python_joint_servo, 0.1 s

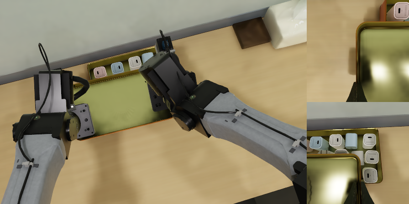R joints 28 101 63 -21 16 26, 393 -71 83, 57 -1 -82, -3 -100 -1, 8. L joints -13 97 65 -39 -4 -11, 362 157 81, 33 -1 -94, -3 -100 0, 2. Camera 111 41 838, 31 -9 -95, -28 -96 0
right.servo_j([0.493, 1.756, 1.101, -0.374, 0.285, 0.450])
right.gripper.move(0.008)
left.servo_j([-0.234, 1.690, 1.133, -0.685, -0.070, -0.189])
left.gripper.move(0.002)

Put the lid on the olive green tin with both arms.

right.servo_j([0.489, 1.760, 1.110, -0.374, 0.294, 0.446])
right.gripper.move(0.000)
left.servo_j([-0.235, 1.692, 1.145, -0.689, -0.071, -0.190])
left.gripper.move(0.000)
